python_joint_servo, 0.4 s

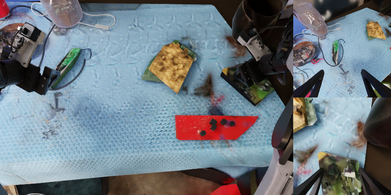R joints -19 125 98 -44 -23 -50, 486 -320 50, 39 28 -88, 57 -82 -1, 84. L joints 16 92 73 -37 31 36, 409 260 172, 59 -36 -72, -50 -87 3, 91. Camera -2 6 847, 44 -2 -90, 0 -100 2
right.servo_j([-0.325, 2.190, 1.705, -0.763, -0.397, -0.873])
right.gripper.move(0.084)
left.servo_j([0.279, 1.604, 1.268, -0.641, 0.543, 0.620])
left.gripper.move(0.091)

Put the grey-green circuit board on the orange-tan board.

right.servo_j([-0.333, 2.194, 1.706, -0.762, -0.400, -0.862])
left.gripper.move(0.092)
